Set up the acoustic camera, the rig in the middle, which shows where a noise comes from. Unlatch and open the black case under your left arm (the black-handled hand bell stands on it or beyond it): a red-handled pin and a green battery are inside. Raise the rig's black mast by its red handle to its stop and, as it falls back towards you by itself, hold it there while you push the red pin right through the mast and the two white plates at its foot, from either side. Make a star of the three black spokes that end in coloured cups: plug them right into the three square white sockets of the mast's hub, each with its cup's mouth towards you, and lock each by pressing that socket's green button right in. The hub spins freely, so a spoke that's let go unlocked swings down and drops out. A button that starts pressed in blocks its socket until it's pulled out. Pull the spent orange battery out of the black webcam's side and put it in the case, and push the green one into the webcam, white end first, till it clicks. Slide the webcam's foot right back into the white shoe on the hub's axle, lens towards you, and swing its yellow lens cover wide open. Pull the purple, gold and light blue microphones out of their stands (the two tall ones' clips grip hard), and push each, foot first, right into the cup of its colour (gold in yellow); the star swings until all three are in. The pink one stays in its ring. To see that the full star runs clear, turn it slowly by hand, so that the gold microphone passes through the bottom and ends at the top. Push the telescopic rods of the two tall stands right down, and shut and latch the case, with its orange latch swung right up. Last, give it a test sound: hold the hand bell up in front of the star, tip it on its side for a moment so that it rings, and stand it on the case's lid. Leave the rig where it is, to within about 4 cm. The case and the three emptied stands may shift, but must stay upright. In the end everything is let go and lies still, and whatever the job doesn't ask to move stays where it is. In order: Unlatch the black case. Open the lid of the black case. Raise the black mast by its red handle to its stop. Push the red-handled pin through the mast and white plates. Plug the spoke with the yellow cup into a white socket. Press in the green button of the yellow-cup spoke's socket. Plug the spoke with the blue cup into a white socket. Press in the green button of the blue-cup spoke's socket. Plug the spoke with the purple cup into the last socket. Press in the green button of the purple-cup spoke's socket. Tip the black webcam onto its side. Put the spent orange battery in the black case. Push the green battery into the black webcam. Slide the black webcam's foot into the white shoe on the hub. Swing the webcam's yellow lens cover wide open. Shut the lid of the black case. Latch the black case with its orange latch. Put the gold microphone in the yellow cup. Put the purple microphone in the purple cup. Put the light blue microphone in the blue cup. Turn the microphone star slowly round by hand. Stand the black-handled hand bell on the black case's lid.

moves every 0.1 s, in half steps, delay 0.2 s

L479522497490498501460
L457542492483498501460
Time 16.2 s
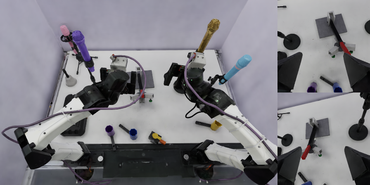C559 R541654371482536591595531506092 L482660366512547587599499487093

L439562486474498501460
L447546487479498500465
L450536482481500496470
L453538482481500496483
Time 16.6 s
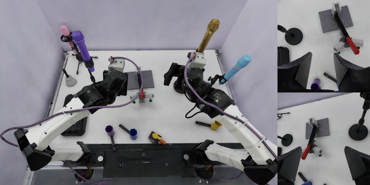C559 R541654371482536591595531506092 L475669366508557582599502490037

L439554481475498498500
L452540483480500498500
L455540483479502497500
L453544482477504498500
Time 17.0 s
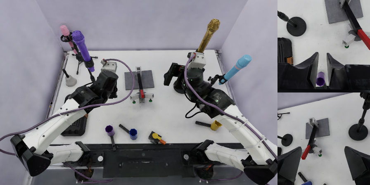C559 R541654371482536591595531506092 L466676364505566575600499493020

L439554481474502501500
L455540483480504501500
L458540481482508500500
L456542482480508498500
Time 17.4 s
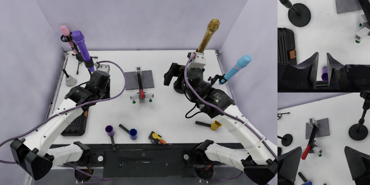C559 R541654371482536591595531506092 L458684362503575567600499497020

L442554481476504499500
L457538484482506500500
L462538483482508500500
L457544484479508500500
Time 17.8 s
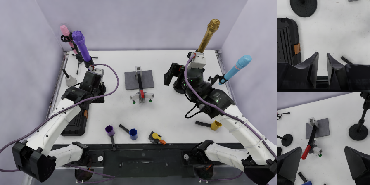C559 R541654371482536591595531506092 L449692360501582558600499500020

L443558482474506501500
L457546486479506502500
L460552487477508501500
L459552485476510499500
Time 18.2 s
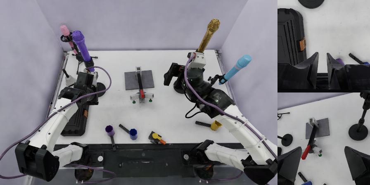C559 R541654371482536591595531506092 L441699358500587549600499502020

L449560486473508499500
L456548488479506500500
L468542490482508500500
L477534491486510499500
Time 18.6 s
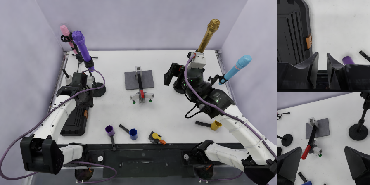C559 R541654371482536591595531506092 L433707357499593538600500503020

L474532494486508499500
L475530492487506498500
L481524496490506498500
L485520497493506498500
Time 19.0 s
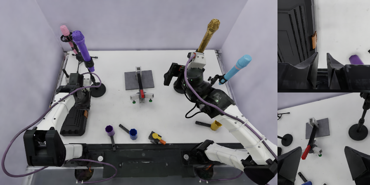C559 R541654371482536591595531506092 L429711355499595530600500502020

L489516499493506498500
L489516499493506498500
L490516501495506497500
L487516500496506498500
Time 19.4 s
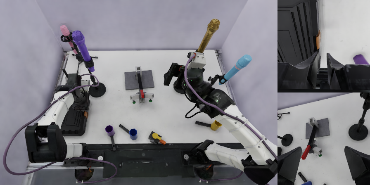C559 R541654371482536591595531506092 L426714354499597526600500502020

L493512501497506497500
L497508503
L501504504
L501502504
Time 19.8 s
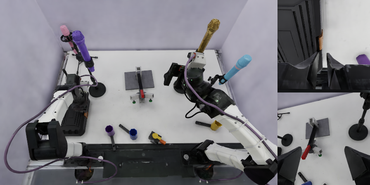C559 R541654371482536591595531506092 L425715354499597524600501502020

L501502504
L501502504
L501502504
hold
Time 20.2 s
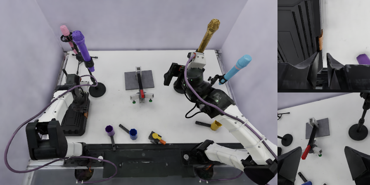C559 R541654371482536591595531506092 L425716354500597524600500501020

hold
hold
hold
hold
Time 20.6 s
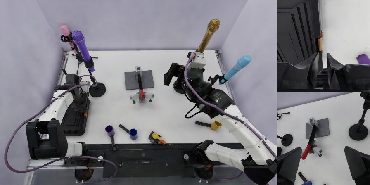C559 R541654371482536591595531506092 L425716354501597524600499499020

L499514498500496500493
L500526497500496500494
L500536497500496500495
L502538499
L501530504
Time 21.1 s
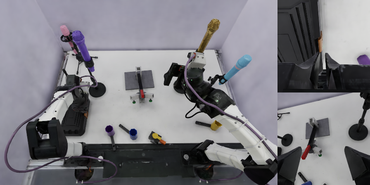C559 R541654371482536591595531506092 L425719353501597523600499499014

L500524506504496502500
L502516506
L505508506
L517508504
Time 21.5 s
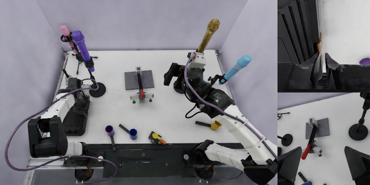C559 R541654371482536591595531506092 L425723353502597524600498499014

L528512502
L538518502500494503500
L544522499498494501500
L537520500498492501500
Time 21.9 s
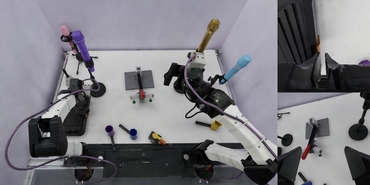C559 R541654371482536591595531506092 L428724354502597525600499498014

L530518501500490503500
L517496501501490502500
L511478501501492502500
L504450499503484503500
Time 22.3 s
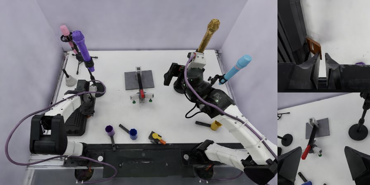C559 R541654371482536591595531506092 L433727354502597524600499498014

L503424500505478506500
L498420501511464509500
L493430501514454514500
L488450492513444515500
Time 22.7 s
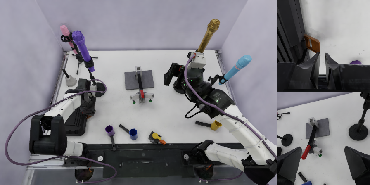C559 R541654371482536591595531506092 L434722354501597525600498504014

L484460490511440517500
L482460494513436518500
L480458498515436518500
L480458501518434519500
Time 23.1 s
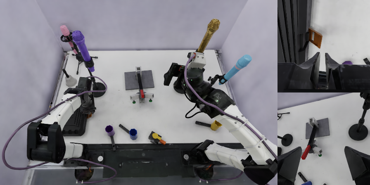C559 R541654371482536591595531506092 L433718353489596527596503527014

L479458502521434519500
L477462504521434519500
L477464507522434520500
L475470508521434522500
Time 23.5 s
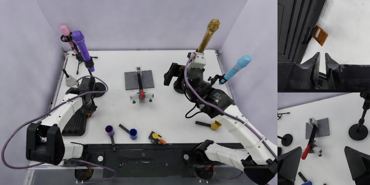C559 R541654371482536591595531506092 L432716352476594526586507551014

L475476508521434522500
L474484509519434523500
L472488508518434524500
L472488508518436524500
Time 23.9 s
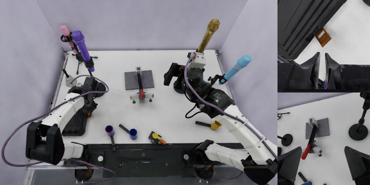C559 R541654371482536591595531506092 L431715353464590524568508573014

L472486508519436526500
L472486508519436526500
L472486508519436526500
L471486506519438526500
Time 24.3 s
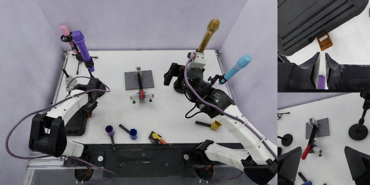C559 R541654371482536591595531506092 L429717354453587517545508589014

L471486503519438526500
L475494498516448526500
L478500495514460522500
L481502493511472522500
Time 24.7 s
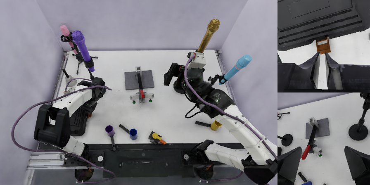C559 R541654371482536591595531506092 L428719355445583507518504598014

L482500491510480521500
L483502489505484519500
L481504487503486519500
L481508484501488520500
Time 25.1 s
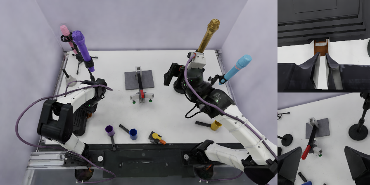C559 R541654371482536591595531506092 L428721355442581504506500600014

L481508484501488520500
L481504484500492518500
L481496490501494517500
L482492491501498517500
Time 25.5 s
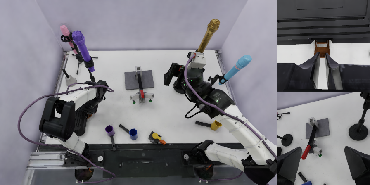C559 R541654371482536591595531506092 L428724354441580500500500600014

L481490493500500516500
L482490491500500516500
L482490491500500516500
L484490490499500514500
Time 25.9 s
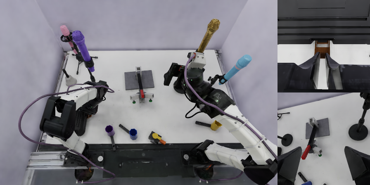C559 R541654371482536591595531506092 L427724354440580500499499600014

L487492490498502513500
L489494491496500508500
L492496491
L496498495
